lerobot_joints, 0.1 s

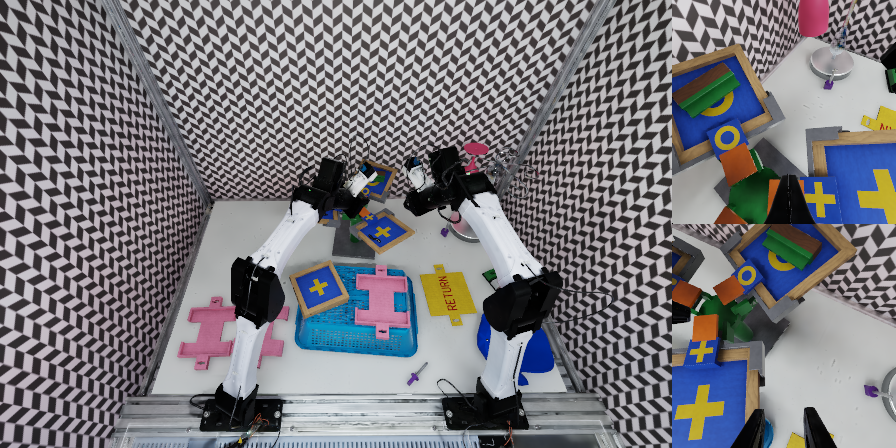R joints 14 113 123 -62 -9 -11, 484 -153 263, 54 29 -79, 48 -88 0, 28. L joints -26 128 130 -40 24 18, 514 -25 243, 46 -68 -58, -83 -56 0, 0. Camera -107 58 905, 63 1 -78, -1 -100 -1
{"right_j1.pos": 14.3, "right_j2.pos": 113.4, "right_j3.pos": 122.7, "right_j4.pos": -61.5, "right_j5.pos": -9.2, "right_j6.pos": -10.9, "right_grip.pos": 30, "left_j1.pos": -26.1, "left_j2.pos": 128.4, "left_j3.pos": 129.9, "left_j4.pos": -40.1, "left_j5.pos": 23.7, "left_j6.pos": 18.0, "left_grip.pos": 0}

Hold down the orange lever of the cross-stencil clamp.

{"right_j1.pos": 15.8, "right_j2.pos": 113.8, "right_j3.pos": 121.1, "right_j4.pos": -59.3, "right_j5.pos": -10.5, "right_j6.pos": -12.3, "right_grip.pos": 31, "left_j1.pos": -26.1, "left_j2.pos": 128.4, "left_j3.pos": 129.8, "left_j4.pos": -40.3, "left_j5.pos": 23.8, "left_j6.pos": 17.8, "left_grip.pos": 0}
